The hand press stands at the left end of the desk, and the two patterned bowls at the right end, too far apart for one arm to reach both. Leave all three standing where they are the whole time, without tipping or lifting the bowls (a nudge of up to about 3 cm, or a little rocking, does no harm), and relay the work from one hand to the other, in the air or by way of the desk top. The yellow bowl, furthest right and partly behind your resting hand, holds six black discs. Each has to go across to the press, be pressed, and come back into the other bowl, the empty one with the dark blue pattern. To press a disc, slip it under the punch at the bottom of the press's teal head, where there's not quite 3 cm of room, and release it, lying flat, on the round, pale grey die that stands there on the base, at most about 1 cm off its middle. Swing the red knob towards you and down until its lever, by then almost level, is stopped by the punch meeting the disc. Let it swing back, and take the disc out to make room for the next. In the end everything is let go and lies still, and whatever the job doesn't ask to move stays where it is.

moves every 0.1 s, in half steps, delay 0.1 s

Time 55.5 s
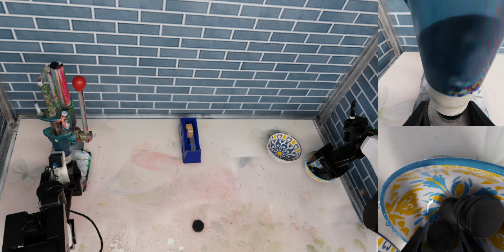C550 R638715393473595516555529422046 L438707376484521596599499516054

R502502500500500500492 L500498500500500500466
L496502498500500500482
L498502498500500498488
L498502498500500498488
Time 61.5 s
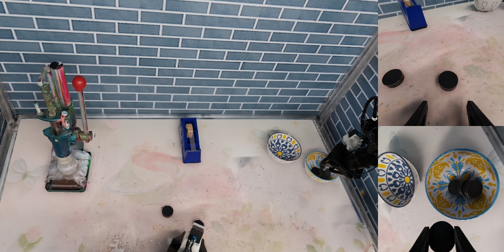C550 R639698386479592534585534461033 L535716330533540586593500464052

L509504513
L515508526
L513510526
L511514523
L512516520
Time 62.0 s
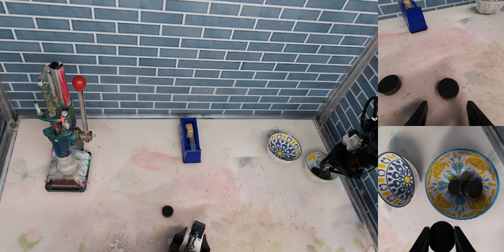C550 R639698386479592534585534461033 L536716334531539587594500466052

L516516520498506502500
L516516518498508502500
L513514510498508502500
L511514507498508502500
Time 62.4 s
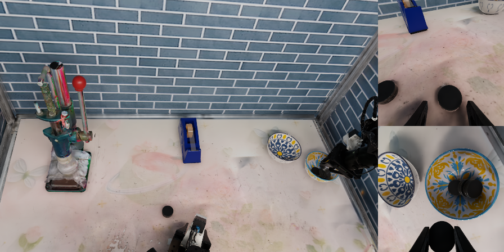C550 R639698386479592534585534461033 L537717337531539587594499466052

L513514508498508502500
L513514512500506502500
L514514514500506502500
L511512507500506502500
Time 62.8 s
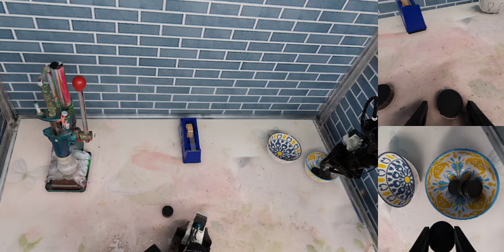C550 R639698386479592534585534461033 L538719339531540586594500466052

L510508503500506502500
L508506499500506502500
L508506499500506500500
L508506499500506500500
L508506499500506500500
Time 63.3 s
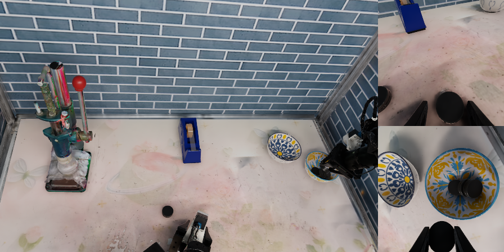C550 R639698386478592533585534461033 L538719340531540586594500466052

L506502499
L506500499
hold
hold
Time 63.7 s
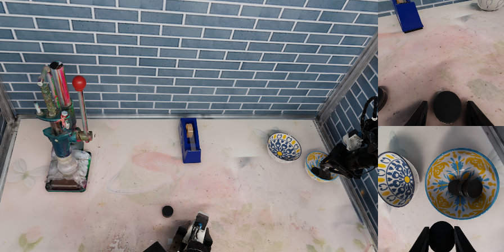C550 R639698386478592533585534461033 L539720339533540586593500464052

hold
hold
hold
L500500500500500500468
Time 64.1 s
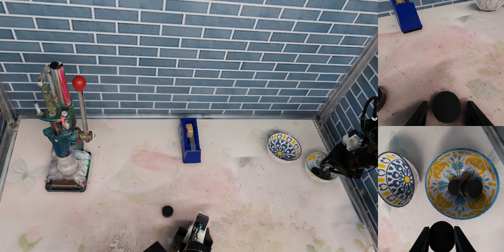C550 R639698386478592533585534461033 L539720339533540585593500464052

L498500500498500500468
L498500500498500500483
L498500500500500502488
L498500500500500502488
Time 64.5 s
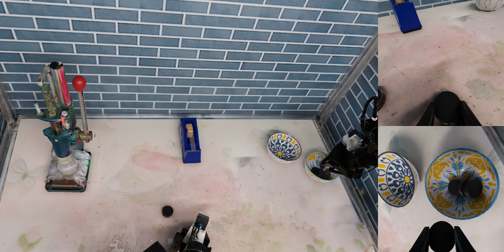C550 R639698386479592534585534461033 L539720339534540585593500463033

L498500500500500502488
R483498494502494498490 L498480500
R467498490504490496490 L498460500
R432496476509480493490 L465444504500494500490
R403498468513472491490 L435430508504488498490
R373498463520462488490 L384446509508482499490
R363496464524458485490 L354472505508478501490
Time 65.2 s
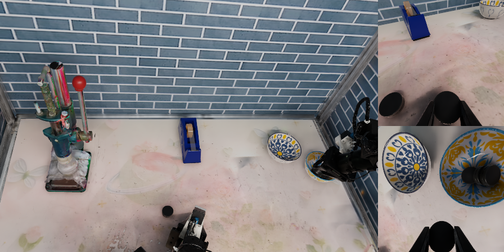C550 R625696379476591535590535472033 L530711341529538588595500469033

R363498464528458483490 L342486504510478501490
R365500466530458481490 L350474509514478498490
R367508464530460481490 L359454516521480494490
R369514464530460481490 L363442518525482493490
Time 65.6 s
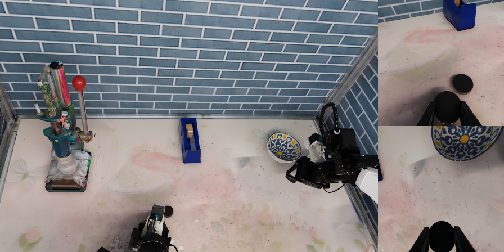C550 R600694370471588539595531500033 L501714342512541591599503486033

R371522463530462481490 L361444518527484493490
R374526461530464481490 L363450514527486495490
R376532459530466483490 L365452514525486497490
R376536457530468485490 L370458513524488499490
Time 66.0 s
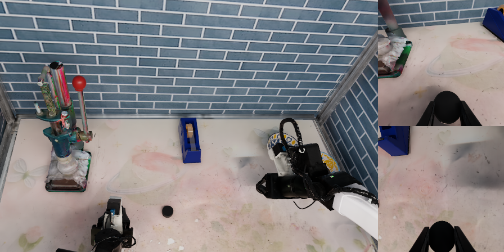C550 R576697359467585540593524526033 L474709345497532595600501503033

R378540455532470486490 L370466513520488500490
R376540455532472488490 L369472515518490500490
R378542457532474488490 L391470536518494502490
R380548462530474487490 L411470554518498502490
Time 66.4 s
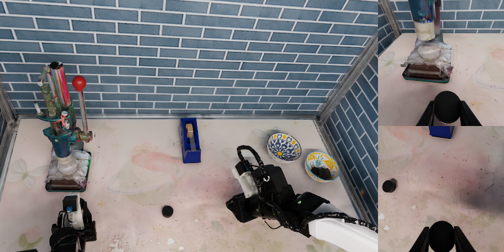C550 R554701347461582543586515549033 L448707346483527595598499518033

R399560468526480487490 L451480577514504504490
R418566474521484488490 L476490588510506503490
R451570492517492490490 L495498578504506500490
R475576503515498492490 L499506560
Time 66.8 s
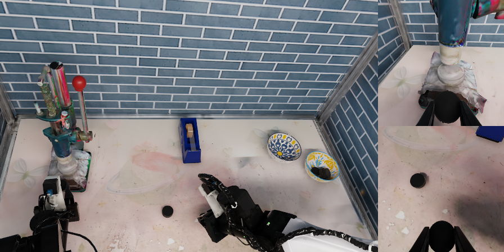C550 R537708340458579544579508561033 L439705359482520596598499518033

R495578509511502493490 L504508531
R503576510509502495490 L508510515
R505554511509502495490 L509510505
R503536510508502497490 L510506503
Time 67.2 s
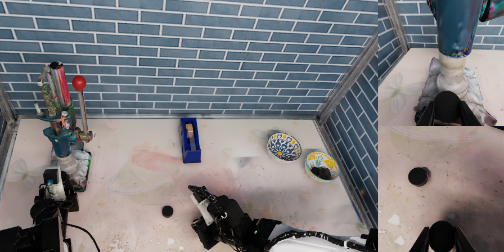C550 R537716340459579545579506561033 L438705363483521596598499518033

R503526510508502497519 L508504503
R505526509507502495519 L507502505
R507530505505502493513 L506502503
R510532503503502492500 L504498502
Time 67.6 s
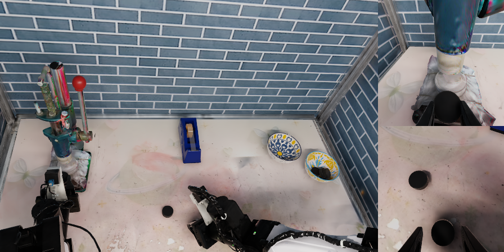C550 R536716341458577547579505561050 L440706363484522596599499517033

R512530501503502492500 L500496502
R510522499501502494500 L500494502
R504508500 L500494502
L500496502
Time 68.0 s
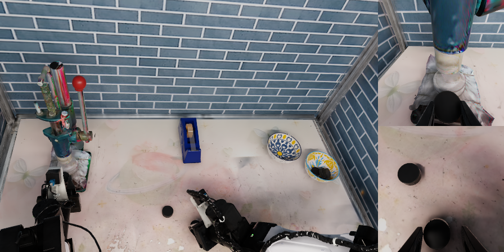C550 R538720341461579548580502560050 L440706363484522596599499516033

R500480498
R501462494
R493438493496500498500
R482412496493498495500
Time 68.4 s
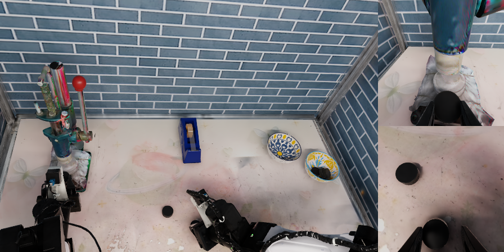C550 R539720341463580547580501560050 L440706363484522596599499516033

R459412505487498492500
R449434508481500488500
R451472502474500481500
R463514492465500472500
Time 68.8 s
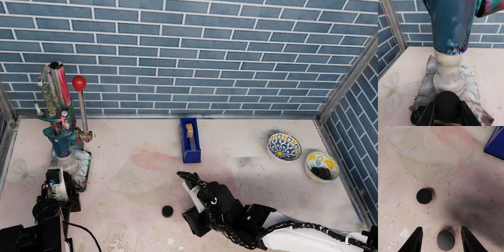C550 R527704347462580547579502561050 L440706363484522596599499516033

R476532483461500469505
R478522481463500471505
R480514482466500478500
R480514482470500480500
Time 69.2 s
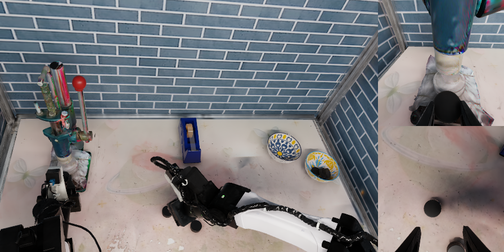C550 R520707349472589537579499561055 L440706363484522596599499517033

R492526479476500485500
R502538480479500487500
R511532477483500490500
R506516481487502494500
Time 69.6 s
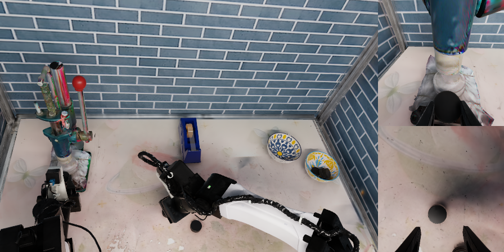C550 R518712349478593531579498561055 L440706363484522596599499517033

R502500484490502499500
R497492488492502501500
R497492488492500501500
R497494488492500501500
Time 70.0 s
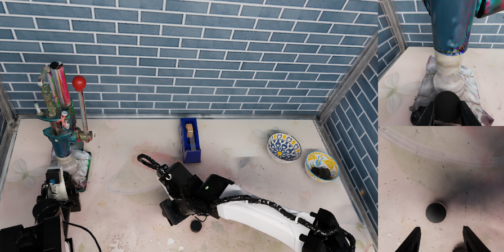C550 R519712349479593530579498561055 L440706363484521596599499517033

R499498488492500501500
R501502490494500499500
R501504492
hold
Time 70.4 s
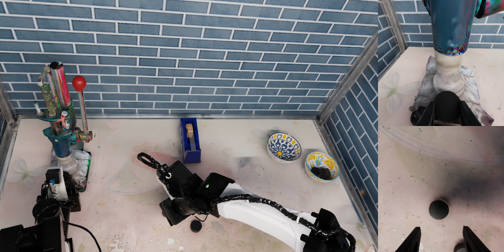C550 R519711347479594527579500561055 L440706363484521596599499517033

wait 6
R494514503 L501502508
R489528507 L504506519
R485544510 L503508527
R480548514 L499514526
